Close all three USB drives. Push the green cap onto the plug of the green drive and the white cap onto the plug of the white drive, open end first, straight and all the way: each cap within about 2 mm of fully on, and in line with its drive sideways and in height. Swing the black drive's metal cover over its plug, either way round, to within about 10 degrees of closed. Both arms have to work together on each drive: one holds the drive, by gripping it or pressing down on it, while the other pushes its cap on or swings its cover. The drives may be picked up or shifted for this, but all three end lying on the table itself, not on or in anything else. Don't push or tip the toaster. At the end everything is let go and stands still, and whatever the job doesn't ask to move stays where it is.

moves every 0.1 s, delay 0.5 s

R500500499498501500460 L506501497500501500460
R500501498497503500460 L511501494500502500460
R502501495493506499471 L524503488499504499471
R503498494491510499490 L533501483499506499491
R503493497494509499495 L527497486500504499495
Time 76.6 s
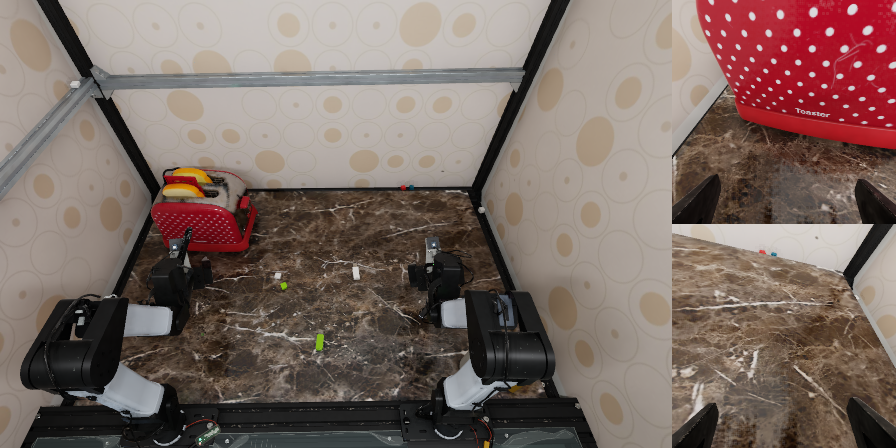C550 R569706385514549586597477497095 L396700382474540588596514523094

R505493495493511500500 L525498484500503498500
R506498492490512501500 L526502482499503498500
R506499490488514501500 L533505478498504498500
R505497493492511501500 L523503484
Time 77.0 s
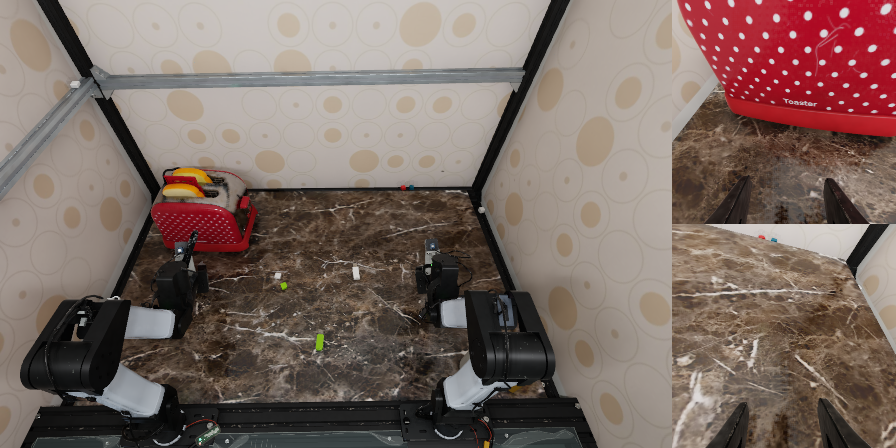C550 R569709383517556581597476497046 L403702379479542588598514516047

R506497491492511501500 L521502485499501498500
R506498489490512501500 L523502483499501498500
R504495490490513502500 L532503478498503499500
R503493493493511501500 L522502483
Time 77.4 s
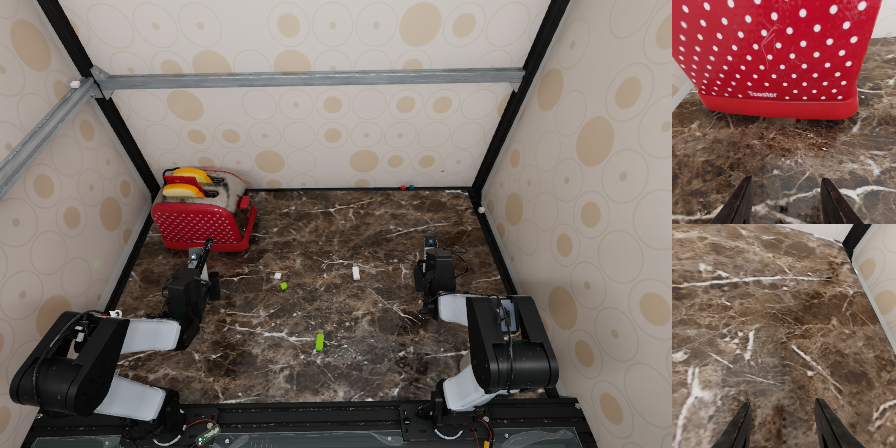C550 R569709382523563574597475491046 L415702374487543590599513508046

R505496490492511502500 L519502484498500499500
R505499487490512502500 L519503482498500499500
R505498488489513503500 L529504478498503499500
R504498492492511502500 L520502484
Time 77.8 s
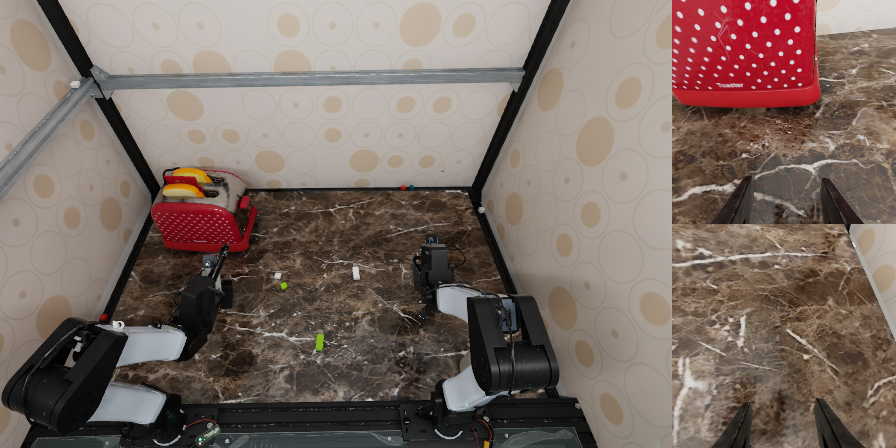C550 R569709380528570565596475486046 L425703369494544590599512500046

R504501489491511502500 L517503485498500499500
R504504486489511502500 L520502484498500499500
R503502486488513503500 L531501480498502499500
R503500490491510502500 L522498488
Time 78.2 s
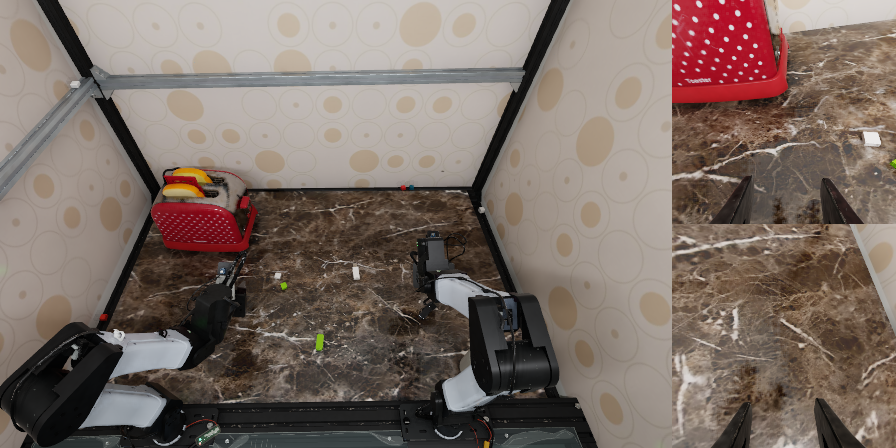C550 R570708378531576557595477479046 L436703364501545589599511493046

R503501489491511503500 L521496491500500498500
R503502486490511503500 L524498490499500498500
R503502487488513505500 L534500484499503499500
R503501489491510504500 L525498489
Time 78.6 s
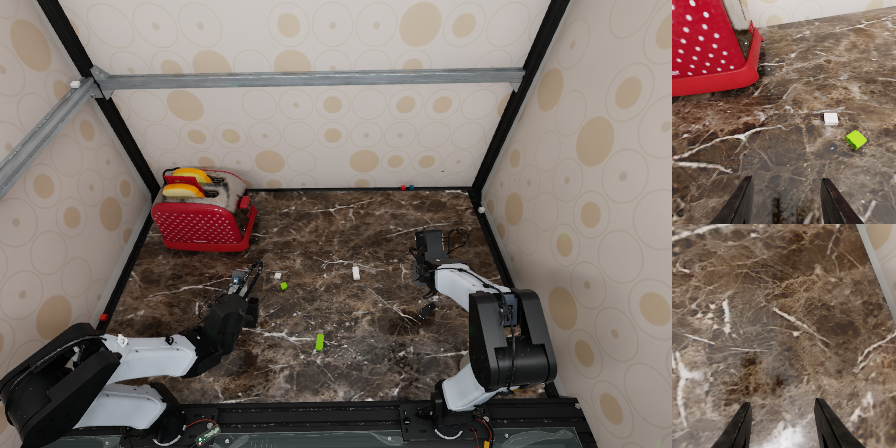C550 R570708376532582548594479473046 L445705357507548588598511486046

R502502488491511505500 L522498490499500499500
R502503485490511506500 L525498489499500499500
R502502486489513507500 L534499485499502499500
R503501488491511506500 L525499489
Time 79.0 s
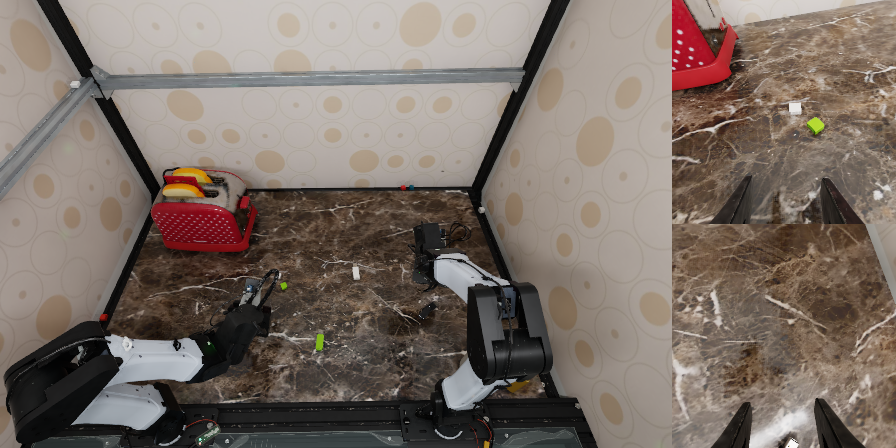C550 R570708374533586538592480466046 L455705352514549586597509479046

R502501487491511507500 L522500490499500499500
R502502485490512508500 L525500488499501499500
R502502485489513509500 L534500484499503499500
R501502487491511507500 L526499488
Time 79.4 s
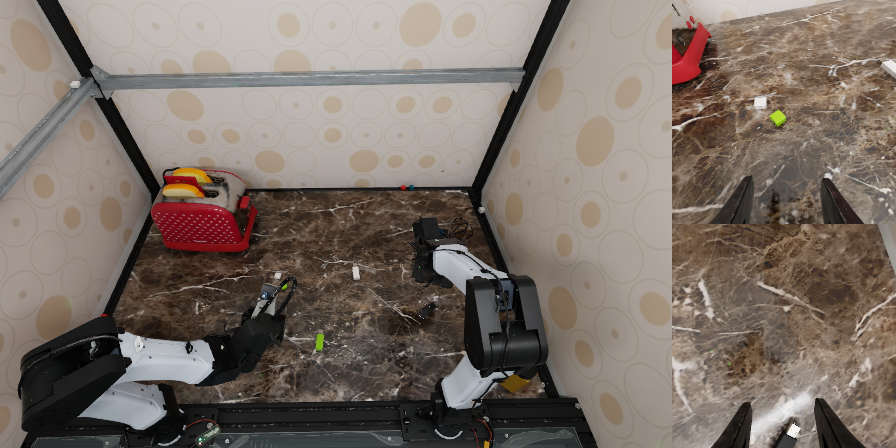C550 R570708372532590529590481460046 L466705347520550584596507473046

R500502486491511507500 L524500490500501500500
R500501485491512508500 L526501489499501500500
R501501485490514510500 L534503485499503500500
R501500487492511507500 L525501488
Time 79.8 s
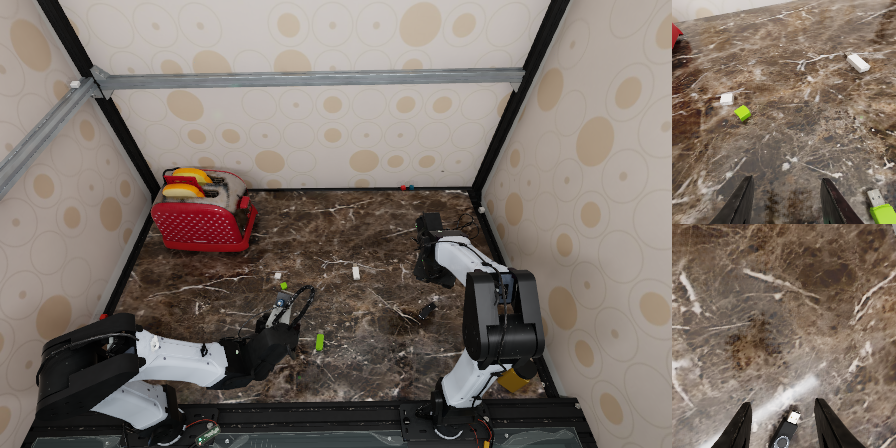C550 R571708370527594520587485452046 L475706342526551582594505467046

R500501486492511508500 L524504489500501500500
R499503485491511509500 L526506488499502500500
R500503485491513510500 L534508484499503500500
R500502487492511508500 L526504488
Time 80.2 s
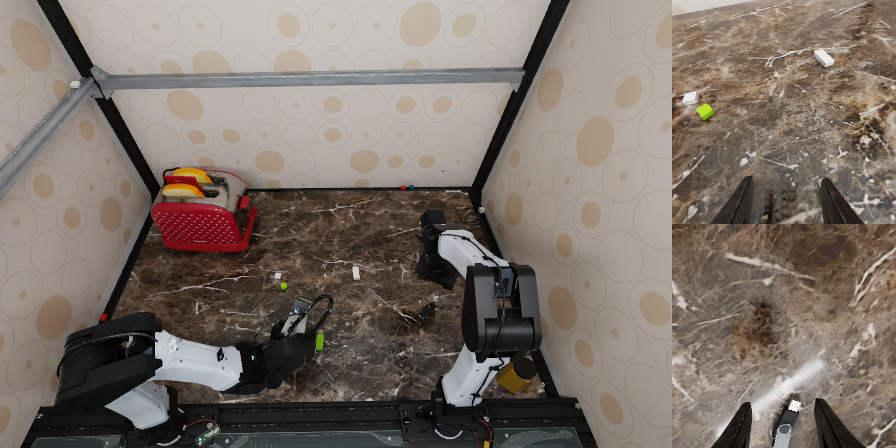C550 R571708369522597512583488445046 L485707337531553579592504462046

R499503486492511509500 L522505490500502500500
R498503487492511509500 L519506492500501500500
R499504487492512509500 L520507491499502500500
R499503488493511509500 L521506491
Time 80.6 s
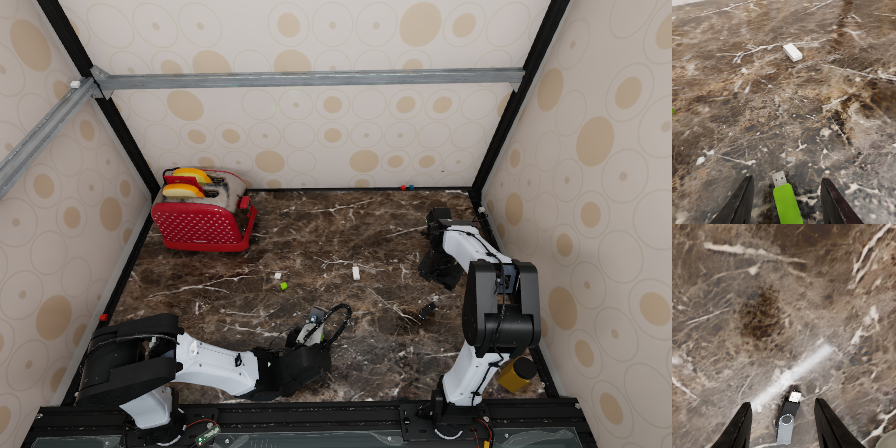C550 R571709367515599506578492437046 L495709333535554577590503457046

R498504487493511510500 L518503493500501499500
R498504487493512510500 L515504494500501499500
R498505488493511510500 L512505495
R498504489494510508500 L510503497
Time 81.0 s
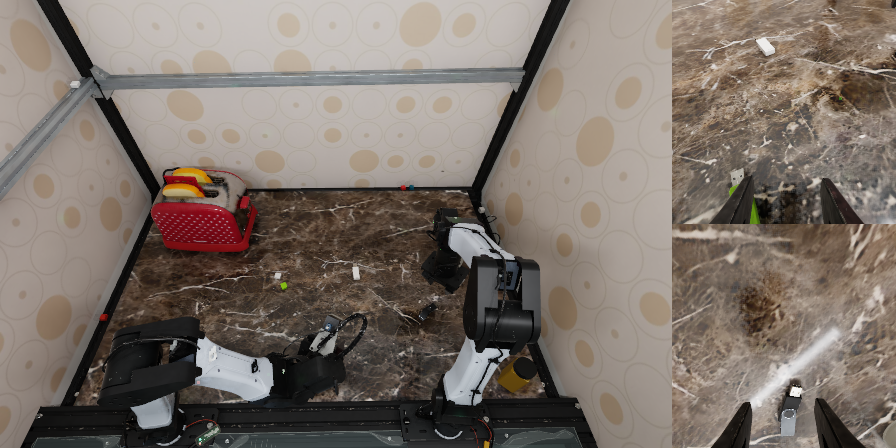C550 R571710365507600500572495430046 L501712329538555575588503453046

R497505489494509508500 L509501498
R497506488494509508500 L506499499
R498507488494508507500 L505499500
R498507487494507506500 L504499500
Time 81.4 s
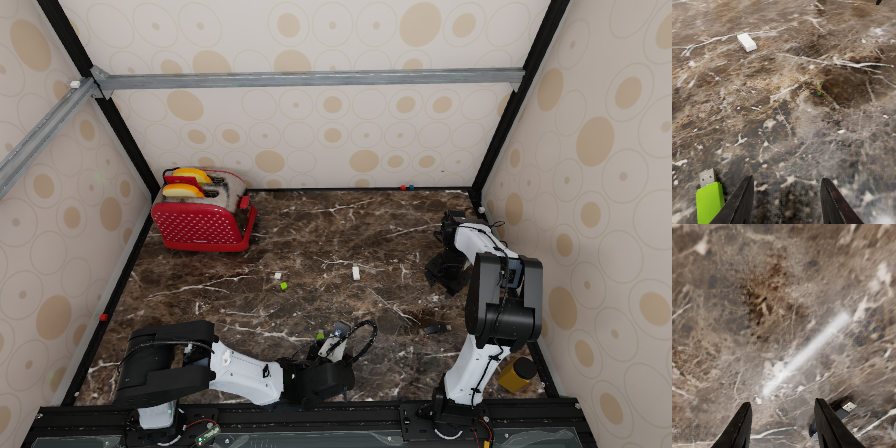C550 R571712363498600497565499424046 L505714327540555574587503451046

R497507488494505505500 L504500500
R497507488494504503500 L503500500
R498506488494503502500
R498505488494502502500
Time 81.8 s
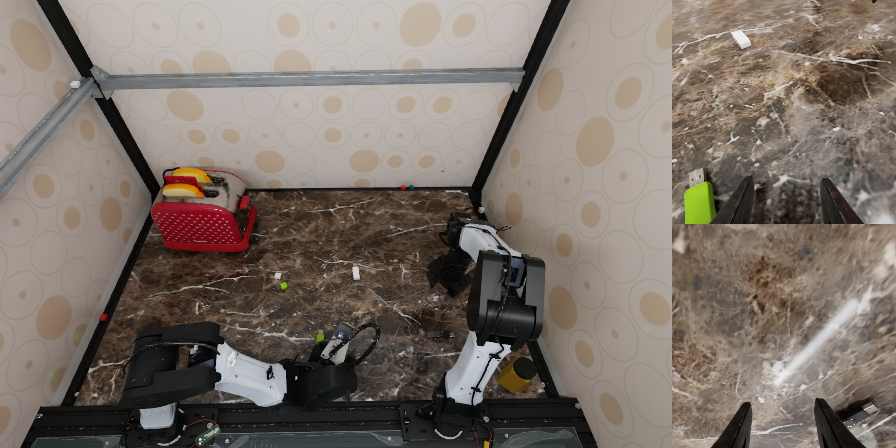C550 R571713363491600497559503419046 L506714327540555573587502451046

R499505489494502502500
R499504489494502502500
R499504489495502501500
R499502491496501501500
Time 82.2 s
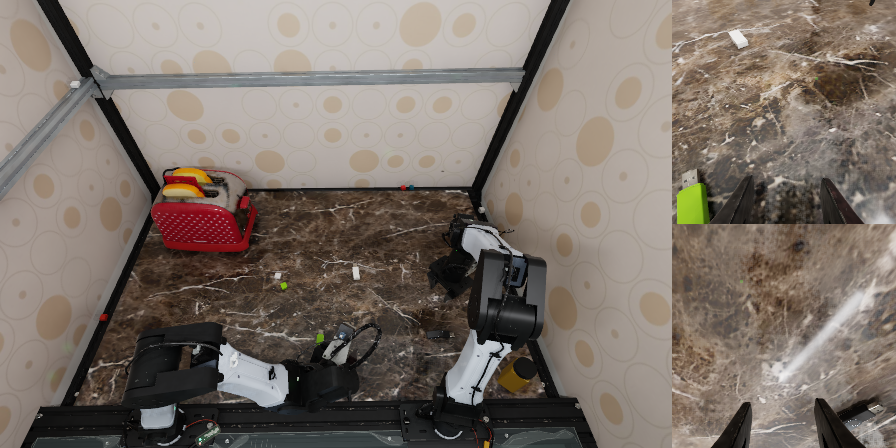C550 R571713362489599497557504418046 L508714326540555573587501451046

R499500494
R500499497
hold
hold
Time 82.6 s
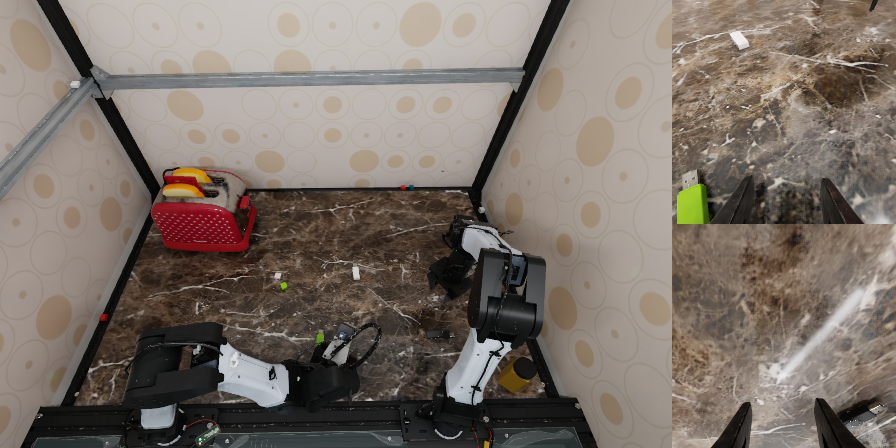C550 R571714361488599494556502417046 L507714327540554574587501452046

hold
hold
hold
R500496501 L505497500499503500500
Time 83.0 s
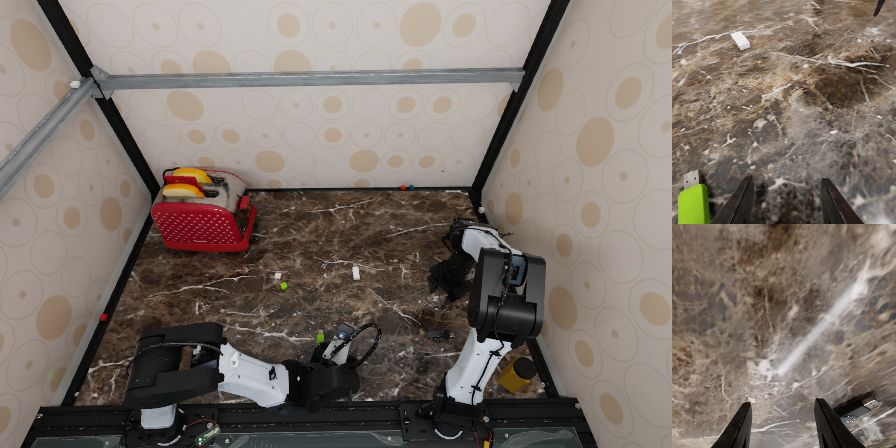C550 R570715359487599492555500417046 L507714327540554574588502452046

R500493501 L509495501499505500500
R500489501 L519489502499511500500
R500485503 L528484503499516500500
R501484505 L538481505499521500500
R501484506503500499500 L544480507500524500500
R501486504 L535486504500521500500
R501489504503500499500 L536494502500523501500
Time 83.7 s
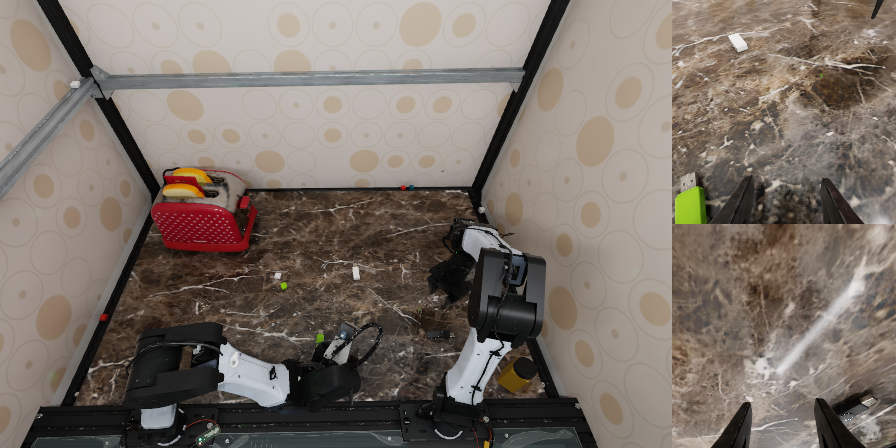C550 R570714358487599490555499417046 L510713326542554573586501449046

R501490505503500499500 L538500501499525503500
R501490506504500499500 L531500501499521502500
R501490506504500499500 L535498502500522500500
R501490506504500499500 L537499501500525500500
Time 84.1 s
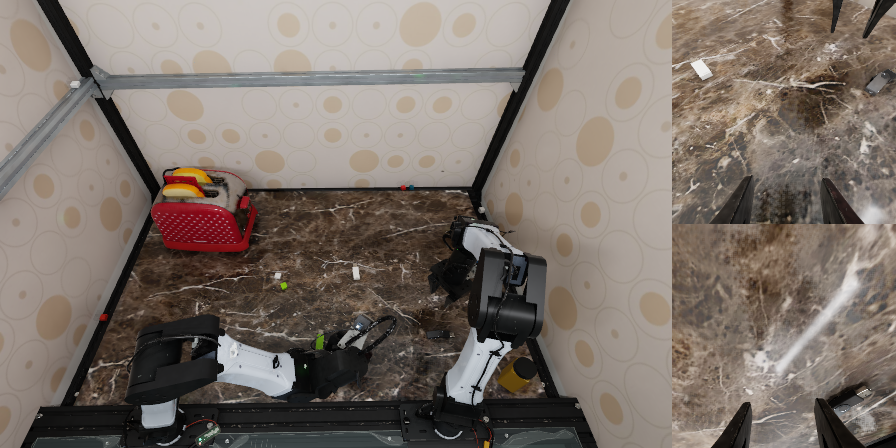C550 R570712358487598489555498417046 L521707329555553564576500435046

R501491506504500499500 L531500500500521500500
R501493504503500499500 L534498501500522500500
R500497502 L537498500500525500500
L531498500500521499500
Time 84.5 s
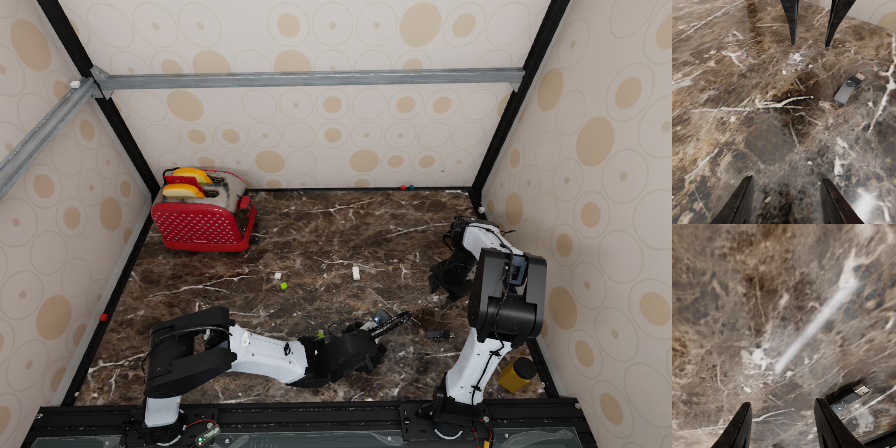C550 R570712358486598488555498417046 L530707330564555553564501423046

L530501500499523501500
L531505499499525502500
L527503499499521501500
L528505499499522501500
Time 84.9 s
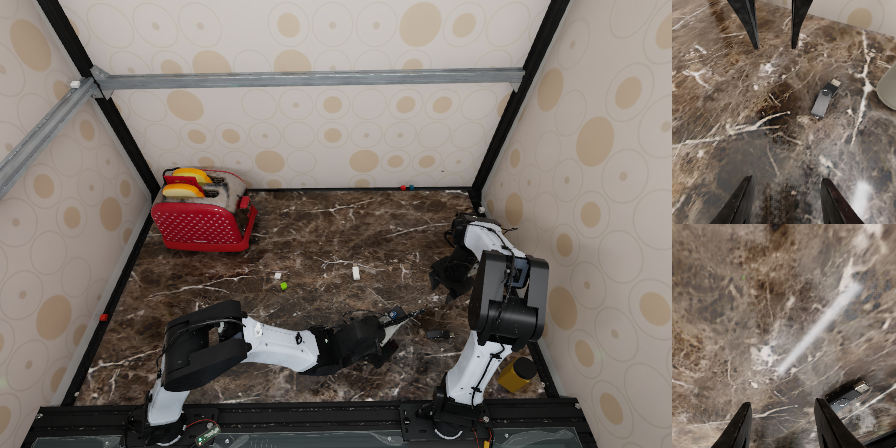C550 R571710360487599492555500417046 L542707332573554541548501412046

L527508497499524502500
L525506498499521502500
L520509498499520502500
L515511497498519502500
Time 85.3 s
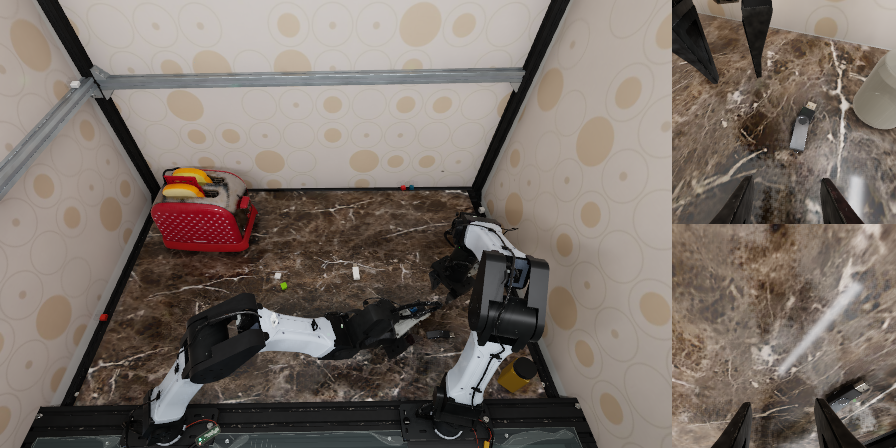C550 R571710360487599492555500416046 L553706335580553527532501405046

L517510497498518502500
L513510497498516502500
L509510497498514502500
L505509497498512501500
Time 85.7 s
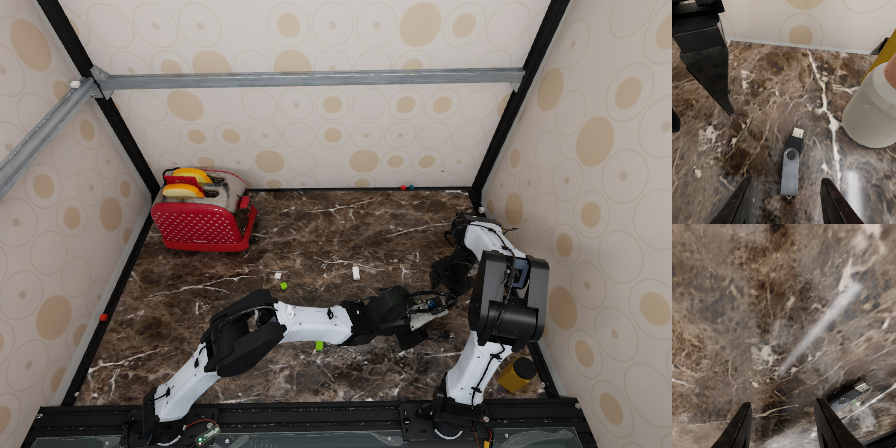C550 R571710360487599492555500416046 L562707335583554514516501401046

L504508498498511501500
L503508499499510501500
L504506500499510500500
L501505500499508500500
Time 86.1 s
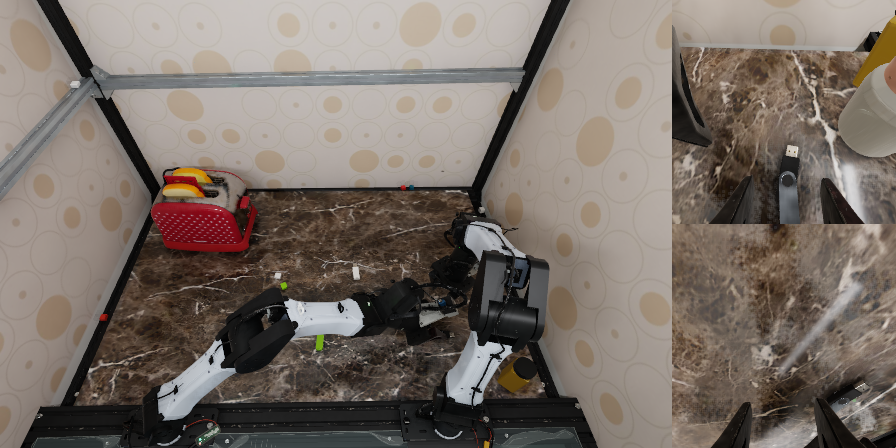C550 R571710360487599492555500416046 L568709336584555503503501400046

L500505500498507500500
L499506500498506500500
L499504501498505500500
L498503501498505500500
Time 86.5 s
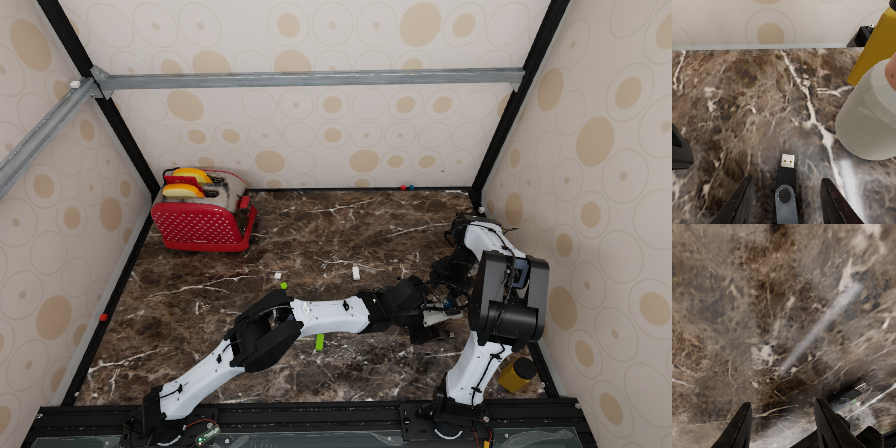C550 R571710360487599492555500416046 L571711335583555498497501400046

L497502501498504500500
L498501502499504499500
L497501502499504499500
L497501502499504499500
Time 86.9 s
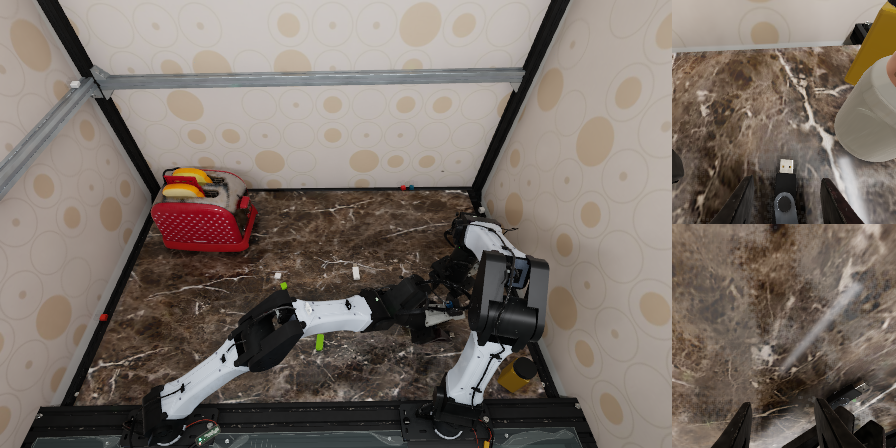C550 R571710360487599492555500416046 L572712335583556495494500400046

L498501502499503499500
hold
L500501498
L501499497
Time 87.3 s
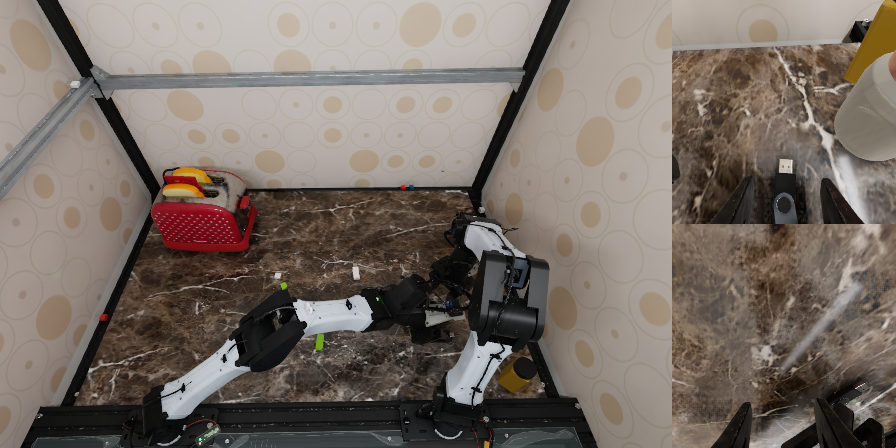C550 R571710360487599492555500416046 L571713335583556494493500400046

L501498498
L501498499
hold
hold
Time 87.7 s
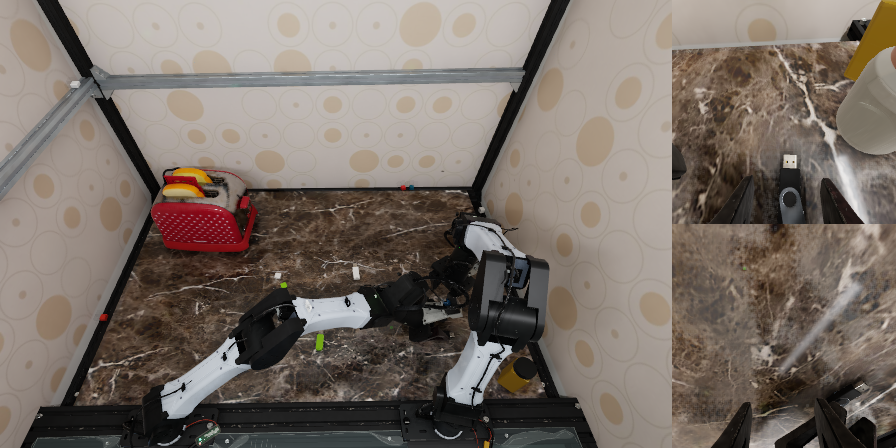C550 R571710360487599492555500416046 L571713336583555492491499400046

L501498499
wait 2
L501500500
L501502500
L500505500
L500509501
L500509501
L500513500
L499515500
L499515500
L499515500
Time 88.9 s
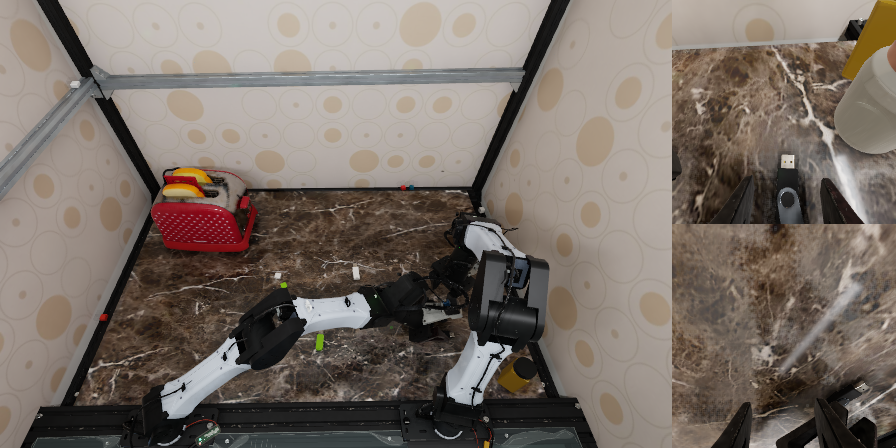C550 R571710360487599492555500416046 L571713336583555491490499400046

L498514499
L498513499
L498513499
L497513499
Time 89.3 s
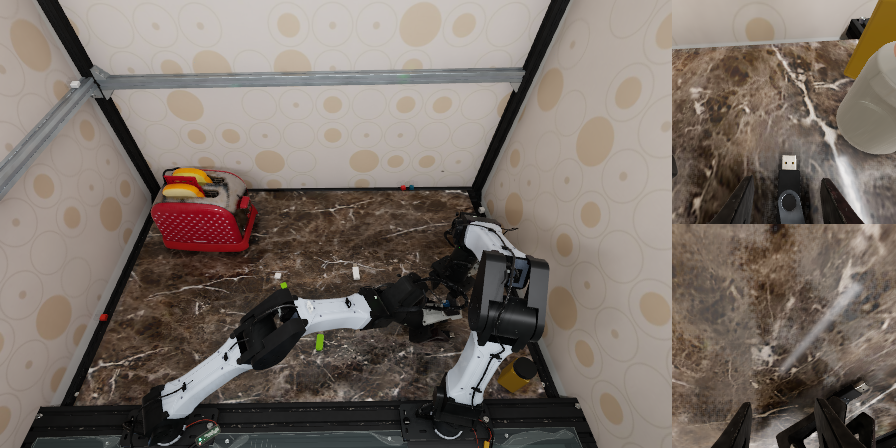C550 R571710360487599492555500416046 L571715336583555491490499400046

L496513499
L496513499
L496512499
L496512499
